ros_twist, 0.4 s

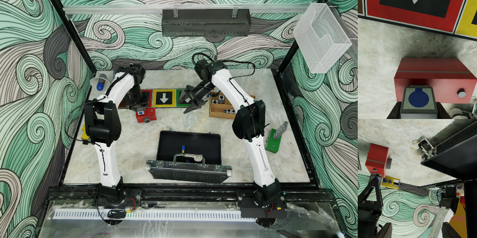R 369 25 162, -31 70 -64, -86 -49 -12, 51. L 403 240 94, -1 2 -100, 20 -98 -2, 33. Camera -136 26 888, 52 2 -85, 1 -100 -2

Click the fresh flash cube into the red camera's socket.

right_twist: {linear: {x: 0.000, y: 0.000, z: 0.000}, angular: {x: 0.00, y: 0.00, z: 0.00}}
right_gripper: {position: 0.052}
left_twist: {linear: {x: -0.002, y: 0.002, z: -0.010}, angular: {x: 0.00, y: 0.00, z: 0.00}}
left_gripper: {position: 0.016}
